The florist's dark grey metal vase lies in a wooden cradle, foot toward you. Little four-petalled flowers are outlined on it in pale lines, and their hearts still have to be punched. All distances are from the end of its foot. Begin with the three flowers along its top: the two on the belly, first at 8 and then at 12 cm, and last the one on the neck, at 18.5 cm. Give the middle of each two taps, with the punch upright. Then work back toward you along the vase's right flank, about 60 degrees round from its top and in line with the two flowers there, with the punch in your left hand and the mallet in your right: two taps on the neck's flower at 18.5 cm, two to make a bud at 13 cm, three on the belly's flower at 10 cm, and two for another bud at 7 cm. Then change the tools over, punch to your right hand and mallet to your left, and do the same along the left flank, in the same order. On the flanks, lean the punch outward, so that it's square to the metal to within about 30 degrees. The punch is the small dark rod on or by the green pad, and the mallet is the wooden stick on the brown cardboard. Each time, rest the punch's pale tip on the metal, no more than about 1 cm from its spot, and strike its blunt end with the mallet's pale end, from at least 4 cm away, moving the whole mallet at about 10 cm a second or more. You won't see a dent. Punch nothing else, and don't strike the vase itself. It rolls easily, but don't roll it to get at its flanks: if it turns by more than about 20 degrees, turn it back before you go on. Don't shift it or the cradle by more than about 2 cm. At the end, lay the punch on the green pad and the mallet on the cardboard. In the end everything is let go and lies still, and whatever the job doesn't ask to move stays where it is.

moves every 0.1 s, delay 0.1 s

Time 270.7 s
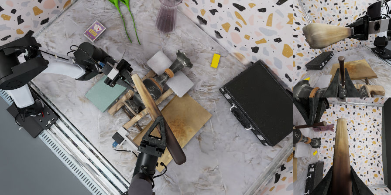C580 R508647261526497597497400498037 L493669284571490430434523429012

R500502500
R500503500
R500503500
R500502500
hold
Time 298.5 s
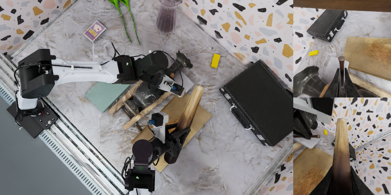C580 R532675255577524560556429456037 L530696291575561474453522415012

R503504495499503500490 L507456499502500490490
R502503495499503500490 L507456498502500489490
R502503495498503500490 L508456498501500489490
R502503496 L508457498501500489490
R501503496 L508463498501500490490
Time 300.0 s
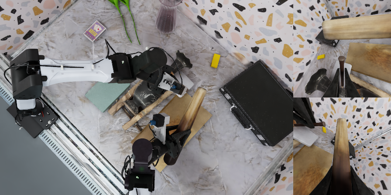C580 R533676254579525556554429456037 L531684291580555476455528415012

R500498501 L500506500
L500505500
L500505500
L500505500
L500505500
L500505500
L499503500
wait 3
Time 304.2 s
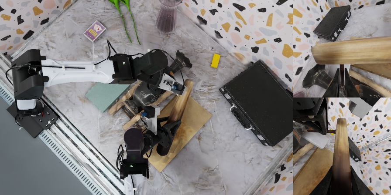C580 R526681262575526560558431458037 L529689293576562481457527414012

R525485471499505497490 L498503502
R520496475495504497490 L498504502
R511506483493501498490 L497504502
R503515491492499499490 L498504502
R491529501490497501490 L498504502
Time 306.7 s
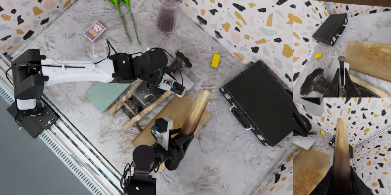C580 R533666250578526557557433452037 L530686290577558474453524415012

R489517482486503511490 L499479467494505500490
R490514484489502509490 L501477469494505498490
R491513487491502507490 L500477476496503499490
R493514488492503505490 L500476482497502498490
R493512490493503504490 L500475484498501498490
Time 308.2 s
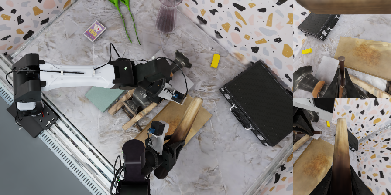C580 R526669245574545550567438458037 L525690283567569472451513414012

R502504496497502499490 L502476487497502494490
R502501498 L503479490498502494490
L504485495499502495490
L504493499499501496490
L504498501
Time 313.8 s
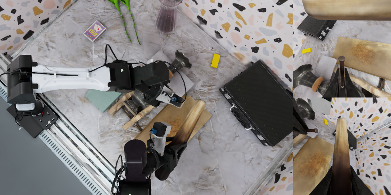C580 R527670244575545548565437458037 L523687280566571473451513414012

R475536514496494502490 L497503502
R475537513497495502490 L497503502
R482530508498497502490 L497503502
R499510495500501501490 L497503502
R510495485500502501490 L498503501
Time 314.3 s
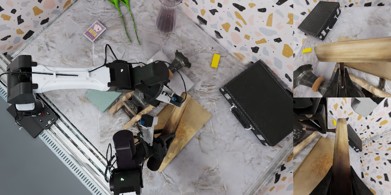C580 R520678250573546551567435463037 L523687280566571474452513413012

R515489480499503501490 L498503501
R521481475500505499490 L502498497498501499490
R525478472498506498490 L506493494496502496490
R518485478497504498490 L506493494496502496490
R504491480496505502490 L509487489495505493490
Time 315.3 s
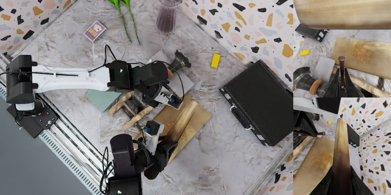C580 R519669244573552544568443453037 L522687278565569469447513416012

R493507471497514494490 L499483474498514491490
R491503475498513492490 L498483473498514491490
R497501478498510492490 L500484476497512492490
R502498479499509491490 L500486478497510493490
R503497481498507490490 L499487479497509494490
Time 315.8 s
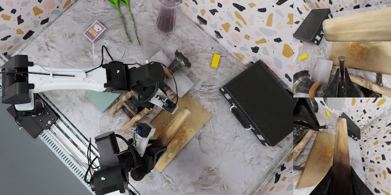C580 R512673239576554535564445446037 L520687276564568465440517422012

R501497484498506489490 L499488479497509494490
R500497486497505489490 L498489480497508495490
R502497485497504489490 L498490481497508496490
R502496485497503488490 L498491481497508496490
R503495485497503488490 L498491482497507496490
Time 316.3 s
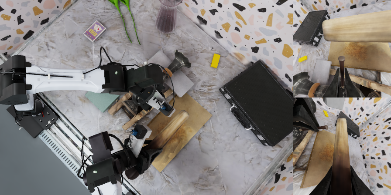C580 R509675239579552533560446441037 L518687274563568464437519425012

R506494486495502488490 L499491483497506496490
R509492487495502489490 L501490485496505496490
R510490487495501489490 L502490486496505496490
R510490487494500489490 L503490487496505496490
R510491487493500489490 L503490486496505496490
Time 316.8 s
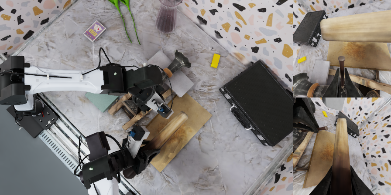C580 R507676238580550532558447438037 L517687273562569463435519427012

R509492488493500490490 L504490488496504496490
R507495489493500492490 L505489490497503496490
R505497491494500494490 L506488492498502495490
R503499493495500496490 L507488495499501495490
R502500496497500498490 L507489498499500495490
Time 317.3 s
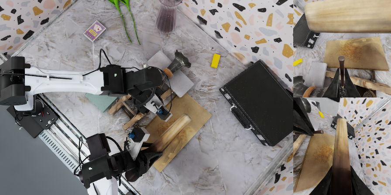C580 R509673236584545530553440440037 L516688270560568459432516428012

R501501497 L507490501500500496490
R501502499 L506491502500500496490
R500502499 L504493502
R500502499 L504493502
R500502499 L502495502
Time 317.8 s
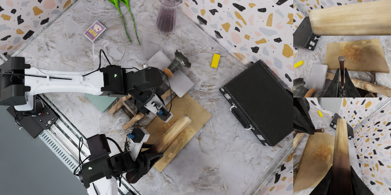C580 R510673235585544530552439441037 L517686269562566458432518429012

R500502499 L502496502
L501498501
L501498500
hold
hold
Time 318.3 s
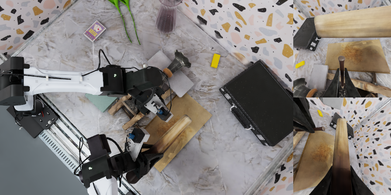C580 R510673235585544529552438441037 L517685269563565458432519429012

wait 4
L498503502501499502490
L497506504502498503490
L496508506503497504490
L494510508504497505490
L493512509505496506490
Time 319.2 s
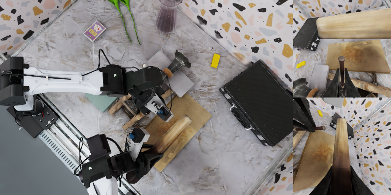C580 R510673235585544530552438441037 L517685269563566458433519428012

L493512510505496506490
L493512510505496506490
L492512510505496506490
L492512509506496506490
L492512509506496506490
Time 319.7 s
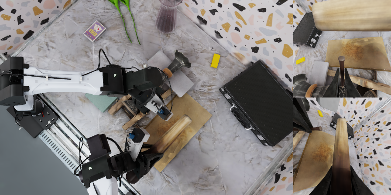C580 R510673235585544530552438441037 L516687271561569462434518427012

L492512510506497506490
L491512511506496506490
L490513512506496507490
L500500500500500500490
hold
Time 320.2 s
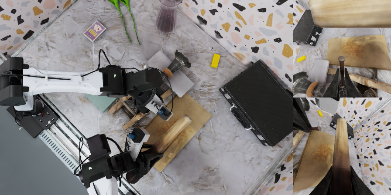C580 R510673235585544530552438441037 L516688272561571465435519427012

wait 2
R492509510496498499490 L499502502501499501490
R485517519493497498490 L498503503
R485517519493497498490 L498503503
R481518524494497498490 L498503503
R480516526494497498490 L498503503
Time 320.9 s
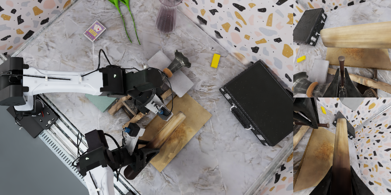C580 R507679238585544528552433447037 L516688272561571465435519427012

R482513524495497498490 L498503503
R497500505500499500490 L498503504502499502490
R506489491504500504490 L498504501
R510484485507501506490 L498504501
R518477478509502505490 L498504501
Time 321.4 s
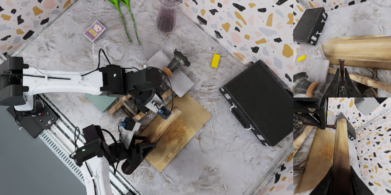C580 R505680241586543529552432448037 L516688273561571465435519426012

R523475474509503504490 L498503501
R521482479506503502490 L498503501
R512489489503502501490 L498503502
R504496497 L498503502
R494508509495499498490 L498503502
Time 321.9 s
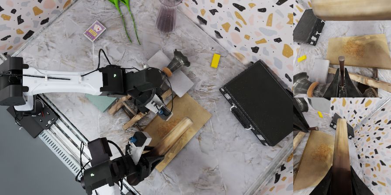C580 R511672234584545531554441439037 L516688273561572466435520427012

R486516519491498496490 L498503501
R481521526490497496490 L498503501
R476521530491496497490 L498503501
R476520530493497498490 L498503501
R481514524496498498490 L498503501
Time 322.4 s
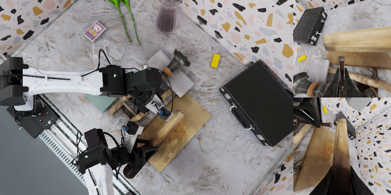C580 R505680240585544528552431450037 L516688273561572466435520427012

R496499505501500500490 L498503501
R505489492505500504490 L498503500
R509484486508501506490 L498504500
R517477478509502505490 L498503501
R522475475509503504490 L498503501
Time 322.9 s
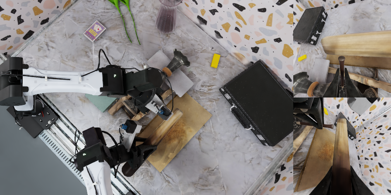C580 R505678240585544530553434447037 L516688273561572466435520426012

R521481478506503502490 L498503501
R513488488503502501490 L498503501
R506495496 L498503501
R495508509495499498490 L498503501
R486516519492498496490 L498503501
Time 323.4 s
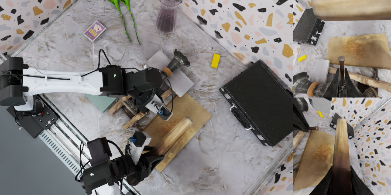C580 R510673234584545531554441440037 L515688273561572466435520427012

R479521527490497496490 L498503501
R475522532491496497490 L498503501
R475520531493496498490 L498503501
R482514524496498498490 L498503501
R497499505501500500490 L498503501
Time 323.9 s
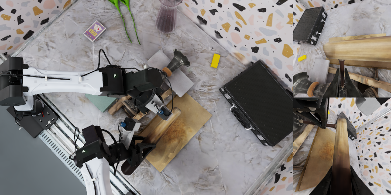C580 R504681242586543528551430451037 L516688273561572466435520426012

R505490493505501504490 L498503500
R509485487508501506490 L498503500
R517478479509502505490 L502498495499501499490
R523475474509503504490 L505494491496502497490
R520482479506503503490 L505493491496503496490
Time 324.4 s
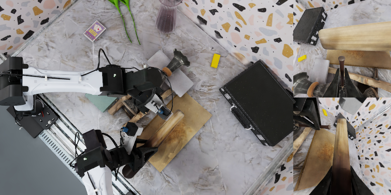C580 R507676238584544530553436445037 L515688273561572466435520427012

R507490483505503503490 L506488484493506494490
R494498486503503505490 L508483477491510492490
R485506486502505506490 L503485474493512494490
R481508486503507506490 L500486473495514495490
R482508489503508505490 L499487474497514496490
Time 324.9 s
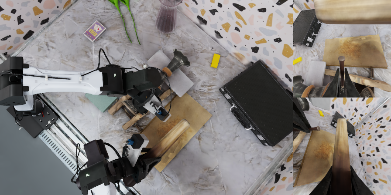C580 R507674232583547531555444438037 L513689270557571459431515429012

R488504492503507504490 L503486477497512495490
R491502495503507503490 L505485480498510494490
R493501496502506502490 L506486483499508495490
R491502498501505501490 L506486484500507495490
R492503498500504500490 L506487485500507496490
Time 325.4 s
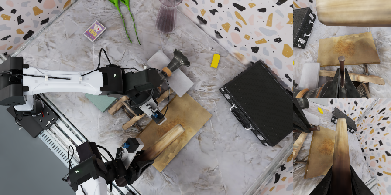C580 R502677230582550528554450432037 L510690267551573455425512435012

R492502498500504500490 L506487486500506495490
R493501498499504500490 L506487487501506495490
R493501498499504500490 L506488488501506496490
R496499498498503500490 L507488488500505496490
R498498497498502499490 L510486490500503494490
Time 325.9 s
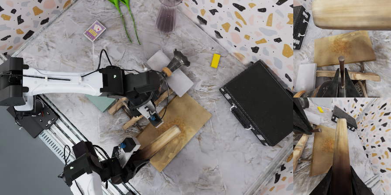C580 R499679230582551527552453429037 L507691266546575453422510439012

R500497497497501498490 L513485491500503493490
R500496497497501498490 L514485491500502493490
R501496497496501498490 L514485491500502493490
R501496497496501498490 L514485492500502493490
R501497498497501498490 L514485492499502493490
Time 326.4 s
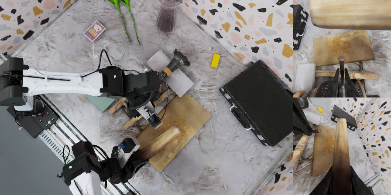C580 R498679230582551526552453428037 L506691265546576453421510440012

R501498498 L512487493499502494490
L509492495499501495490
L506496497499501497490
L504498498
L502499499
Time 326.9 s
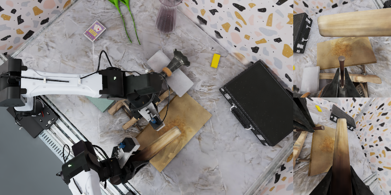C580 R499679229583550524550451429037 L509688264549574453421515441012

hold
hold
hold
hold
L500502500
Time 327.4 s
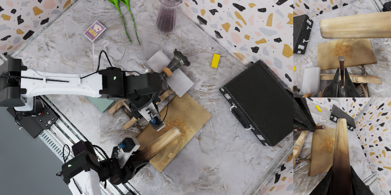C580 R499679229583550524550451429037 L510687264549573452421515441012

L500502500
L500503500
L500503501
L499503501
L500502501
L499501500
hold
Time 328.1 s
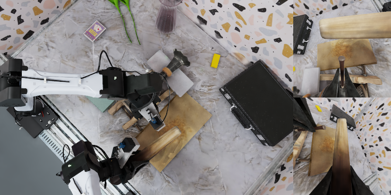C580 R499679229583550524550451429037 L510688263549573452421515441012

L498503502501499501490
L496505504502498502490
L495507506503498503490
L494509507504497504490
L493510510506497505490
L492512511507496506490
L491512511507496506490
L492511511507496506490
L491511511507496506490
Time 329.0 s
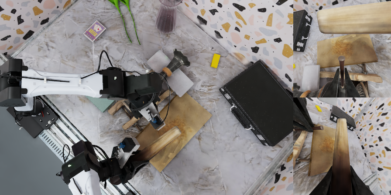C580 R499679229583550524550451429037 L509689265548576456422515440012

L491511511507497506490
L491510511507497505490
L492510511507497505490
L491511513507496506490
L500500500500500500490
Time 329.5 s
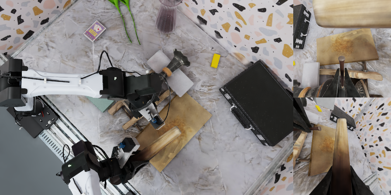C580 R499679229583550524550451429037 L508690266547578459422515439012

L500500500
hold
hold
hold
hold
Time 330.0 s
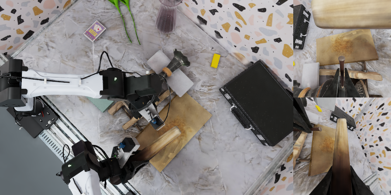C580 R499679229583550524550451429037 L508690266547578459422515439012

R493508510496500498490 L499502504502499501490
R486515521492500495490 L498504506503498502490
R486516521492500495490 L498504506504498502490
R486517521491500495490 L498503506504498502490
R486515520491500495490 L497503506503498502490
R486514520491500495490 L497503505503498502490
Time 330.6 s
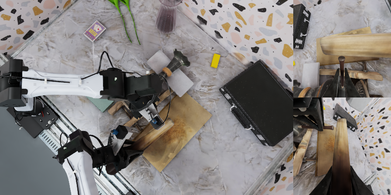C580 R493685238586548520547444432037 L508691266547579460422515439012

R500502500495499498490 L497504505503499502490
R507495488504498504490 L496504505503499502490
R514488478509497508490 L496504505503499502490
R519480470510498509490 L496504504503499502490
R522475467511499508490 L496503505503498502490
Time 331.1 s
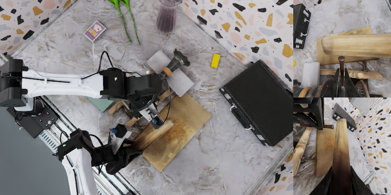C580 R494684235586547520547443433037 L508691267547579460422515439012

R519479472508499506490 L496503504502498502490
R513489481504499503490 L497503504
R507497490 L496503504
R497509505495500497490 L496503504
R489516517491500495490 L497503504
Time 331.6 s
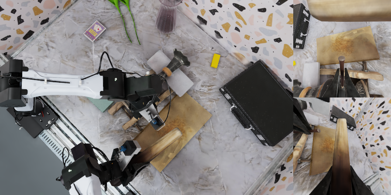C580 R499677228582551526551454427037 L508691266547579461422516439012

R483522527489500493490 L497502504
R487516520492500495490 L497503503
R488514519492500495490 L497502503
R486514521491500495490 L497502503
R486514521490500494490 L497502503
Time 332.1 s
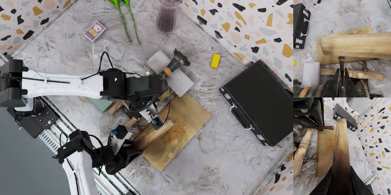C580 R493685238586548520547443432037 L508691267547579461422516439012

R500503500495499498490 L497502503
R508495488504497505490 L497502503
R514489479510497509490 L497502503
R511487482508498507490 L496502503
R512485481507499505490 L499499499498501500490
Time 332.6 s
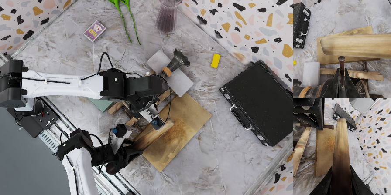C580 R494684236586547520547442433037 L508691267547579461423516439012

R512488481505499504490 L500497496496502499490
R515489478504499503490 L501495494495503498490
R514487480504499503490 L502493492494503497490
R510490485503499502490 L503493492494503497490
R508495489 L504491489492504496490
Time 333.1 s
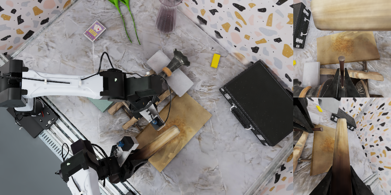C580 R498679230583550524550452428037 L508691267547579461423516439012

R506497492 L505488487491505495490
R506498492 L506486485490506494490
R506497492 L507485482489507493490
R506496491 L508483480489507492490
R506495492 L509482478488508491490
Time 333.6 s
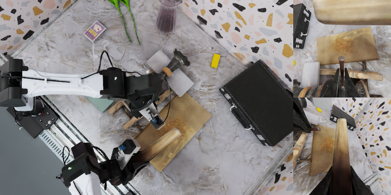C580 R499678229582551525551453428037 L508690267547578459422515439012

R506496492 L510481477488508491490
R506497492 L510481477488508491490
R506497492 L511481478489508491490
R506497492 L511481479490507491490
R506497492 L511482480490507491490
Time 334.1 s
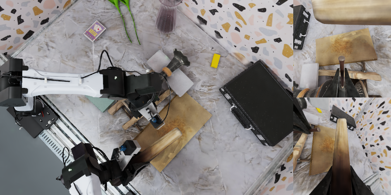C580 R499678228582551526551454428037 L508690266547577457422513439012

R505497494 L511482480491507491490
R503498496 L511482480491507491490
R502499498 L511483481491506491490
L509485483492506492490
L506488487494505494490
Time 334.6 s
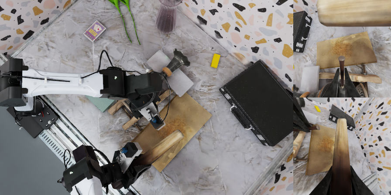C580 R500677226583551525551452429037 L510688264549573453421514440012

L503492491496503497490
L500496494498502499490
L499498497
L499499498
hold
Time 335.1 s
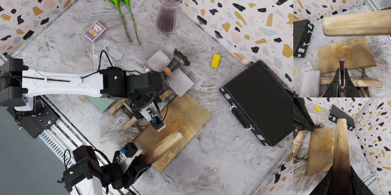C580 R500677226583551525551452429037 L511686262550569448420514442012

hold
R504499501501501502490 L496486502499495504490
R508499501501503503490 L492472505498489509490
R510501504502504505490 L487468509496483513490
R511505507503504507490 L484469513496480515490
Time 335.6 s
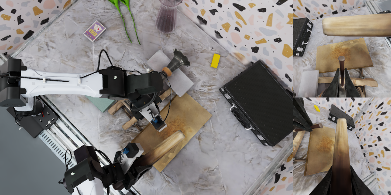C580 R502676226582551524551452428037 L511683261549570448422509439012

R508508511503504508490 L477479516496477517490
R506510512503503509490 L475487518497476519490
R504512514504503509490 L475492520497475519490
R504513515505503510490 L476492521497474519490
R504513516505503510490 L476492522498474518490
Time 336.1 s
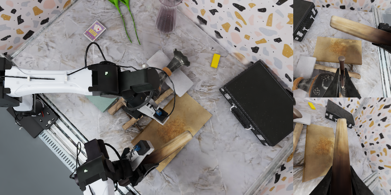C580 R507677228581555520549456425037 L504677264546576454438491422012

R504513517506503510490 L476492523498473517490
R503513519506502510490 L475493525498473516490
R502513519507502510490 L474494525499472516490
R502513520508502510490 L474496525499472515490
R502513521509502510490 L474499525499472515490
